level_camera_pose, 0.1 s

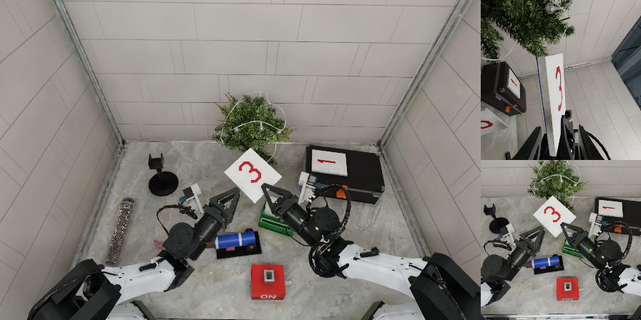R 77 638 439, -67 -13 73, -17 -93 -32, 9. L -6 642 421, 60 -21 77, -1 -97 -26, 38. Camera 922, 1 76 65, 100 -1 0
R519659360433487573483407468009 L499660355560479577499403474038

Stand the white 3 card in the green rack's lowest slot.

R521658359439479576497404471000 L498660355560479577499403474039
